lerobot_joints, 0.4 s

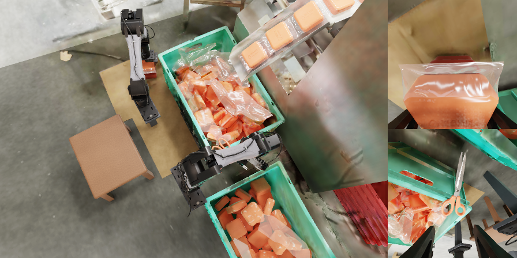R joints -6 92 67 -70 -11 58, 254 -216 432, -8 22 -97, -90 -44 -2, 58. L joints 66 153 76 -17 -1 -1, 133 544 108, -7 -7 -100, 91 -41 -3, 88. Camera -36 -352 1662, 13 25 -96, 88 -48 0
{"right_j1.pos": -5.8, "right_j2.pos": 92.2, "right_j3.pos": 66.6, "right_j4.pos": -69.8, "right_j5.pos": -11.2, "right_j6.pos": 57.8, "right_grip.pos": 63, "left_j1.pos": 65.8, "left_j2.pos": 153.3, "left_j3.pos": 75.6, "left_j4.pos": -17.1, "left_j5.pos": -1.2, "left_j6.pos": -0.7, "left_grip.pos": 95}

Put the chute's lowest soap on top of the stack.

{"right_j1.pos": -6.1, "right_j2.pos": 94.3, "right_j3.pos": 62.2, "right_j4.pos": -65.9, "right_j5.pos": -14.3, "right_j6.pos": 60.3, "right_grip.pos": 62, "left_j1.pos": 66.3, "left_j2.pos": 154.2, "left_j3.pos": 75.7, "left_j4.pos": -17.0, "left_j5.pos": 0.2, "left_j6.pos": -0.7, "left_grip.pos": 50}
